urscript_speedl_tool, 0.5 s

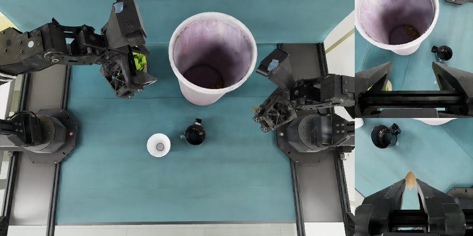R 227 588 151, -32 95 5, 71 20 68, 14. L -59 472 228, 64 74 18, 27 1 -96, 63. Camera 848, 1 98 22, 100 -1 0

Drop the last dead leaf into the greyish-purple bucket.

speedl(in_tool([0.206, 0.019, -0.075, -0.01, 0.31, 0.07]), a=5) # right
rq_move(255) # right
speedl(in_tool([0.000, 0.000, 0.000, 0.00, 0.00, 0.00]), a=5) # left
rq_move(0) # left
